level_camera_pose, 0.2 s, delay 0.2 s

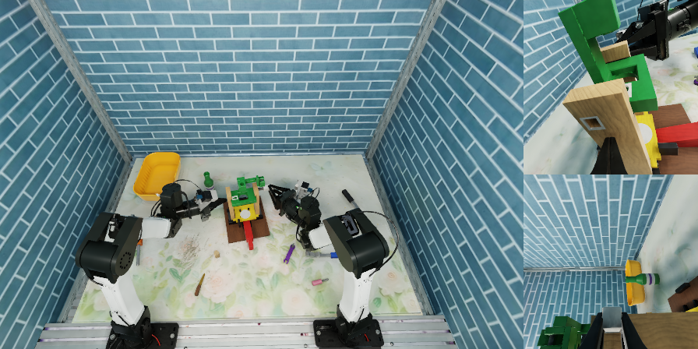R 35 754 558, -66 0 76, 0 100 0, 16. L -138 777 523, 90 18 39, 32 33 -89, 0. Camera 914, 0 77 64, 100 0 0
R509689390434500576500600500016 L466694381590518539532533411000

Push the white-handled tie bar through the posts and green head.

R507689388433500574500600500012
